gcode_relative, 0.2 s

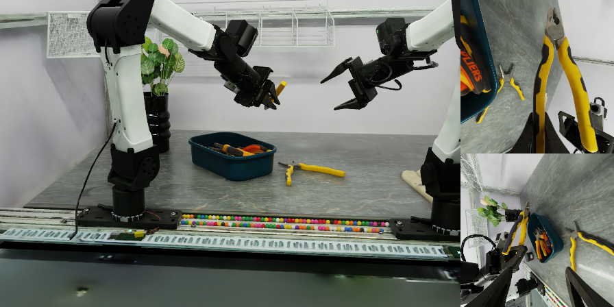R 326 -118 207, 43 77 -47, -8 -49 -87, 69. L 326 26 179, 51 -59 -62, 41 -47 78, 12. Camera -854 29 394, 96 8 -28, 9 -100 0

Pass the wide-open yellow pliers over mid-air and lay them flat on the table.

T1 G91 G1 X6.8 Y4.2 Z6.6 A4.4 B0.1 C-0.2 S76.9
T2 G91 G1 X1.1 Y-5.6 Z-4.0 A-5.3 B-3.0 C-1.0 S0.0
